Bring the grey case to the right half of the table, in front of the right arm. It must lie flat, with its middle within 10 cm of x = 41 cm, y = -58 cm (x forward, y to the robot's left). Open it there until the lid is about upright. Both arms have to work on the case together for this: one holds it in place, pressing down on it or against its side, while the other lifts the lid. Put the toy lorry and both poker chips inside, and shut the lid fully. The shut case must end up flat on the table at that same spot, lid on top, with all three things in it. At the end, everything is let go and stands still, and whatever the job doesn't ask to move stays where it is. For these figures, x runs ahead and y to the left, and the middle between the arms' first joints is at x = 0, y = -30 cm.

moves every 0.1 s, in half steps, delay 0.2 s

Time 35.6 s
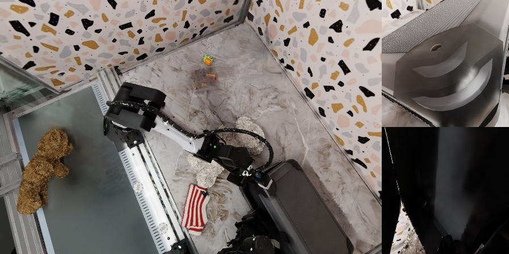C575 R557675219558561553452579461000 L550659242576540450445501417000

R466564468478500523500 L560396504483500472500
R466564468477500525500 L564388506482502469500
R465564468474500525500 L578380513482502469500
R465562470474500525500 L586376519482502469500
R464562469476500526500 L590380525483500470500
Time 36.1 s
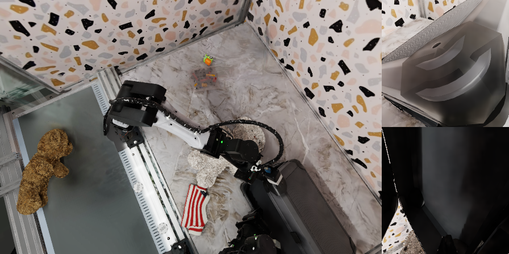C575 R557675219557563552451577460000 L557651244578535448444500417000

R465562468476500526500 L587394526486502473500
R465562468477500525500 L562422514488502479500
R463562467477500525500 L563434517489502481500
R462562468476498526500 L568444524489502486500
R463562467477500525500 L560456522493500488500
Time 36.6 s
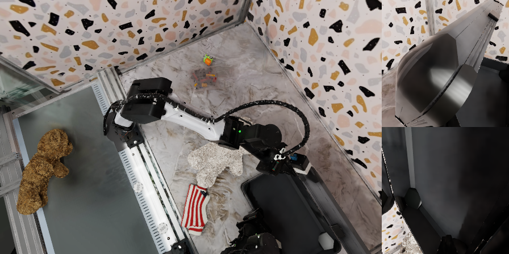C575 R557675219556566550448575459000 L571636249581522445444501417000

R462560468476498526500 L566466534492498489500
R460560468476498526500 L565478536493498492500
R462558468476498526500 L582478542493496492500
R463556471478498523500 L587482550493494492500
R463556471478498523500 L564488542494494495500
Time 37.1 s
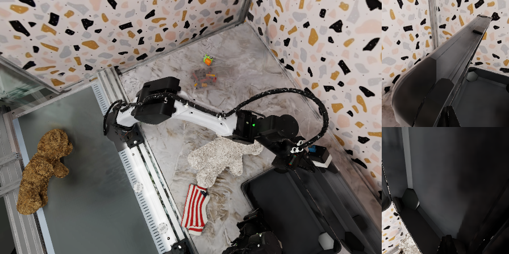C575 R557675219554569549447573457000 L582629253582515444443503418000

R475540479484500515500 L538500527495496497500
R485526484489500510500 L518510513
R494518488493500505500 L514512507
R494516488493500505500 L514512507
R495508493494500504500 L503512504
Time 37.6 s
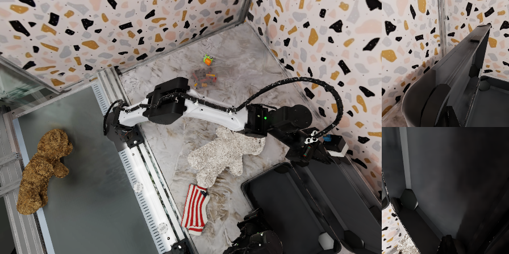C575 R557675219553570548446572456000 L589626257583511445445504417000

R497500496 L495512502
R499494497495500502500 L487510500
R504490497 L480508499
R504486497498500499500 L477494498
R507482499 L474470494498498495500
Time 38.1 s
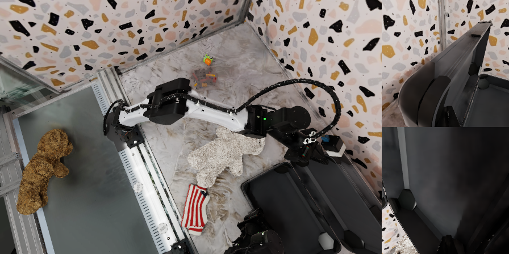C575 R557675219551572547445570454000 L588633257583515446445500417000

R507476503503500495500 L470450492496498489500
R511474505503500493500 L471436491498500486500
R511474505503500493500 L477434489496500485500
R513476506503500493500 L483442490498500486500
R513476506503500493500 L485452490499500488500
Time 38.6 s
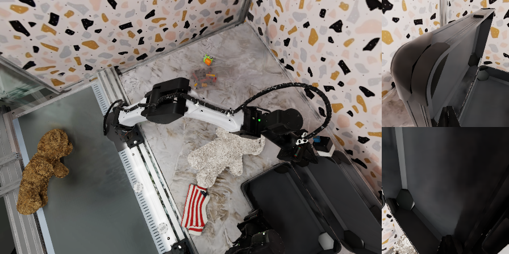C575 R556675218551573546444568453000 L586634258583516447446500416000

R512476508504500491500 L485460490498500490500
R512476508506500492500 L485458490498502490500
R513476506506502492500 L487458489498502490500
R512476508506502492500 L492466489499502493500
R514478509506502492500 L495484491
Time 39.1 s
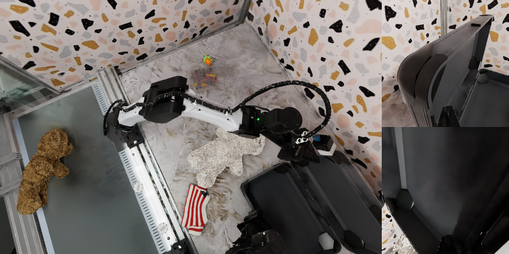C575 R556675218550573546444568453000 L585629258584512447446501416000

R514478509506502492500 L497502496
R514478509506502492500 L500512500
R514480509506502492500 L501512503
R514480509505502494500 L501510503
R514482507505502494500 L501508503
